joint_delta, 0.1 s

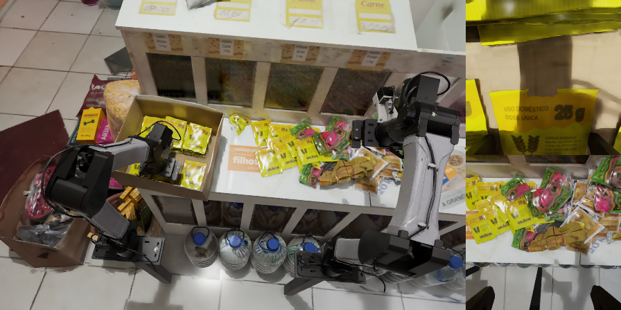R joints -12 76 98 -84 -5 -11, 272 -346 311, 46 1 -89, 1 -100 0, 91. L joints -14 89 42 -31 -3 -7, 273 258 12, 22 1 -98, -10 -99 -4, 86. Camera -184 -9 919, 52 2 -85, 8 -100 2

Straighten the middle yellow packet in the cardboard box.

R500500500500500500501 L498494499515500502499
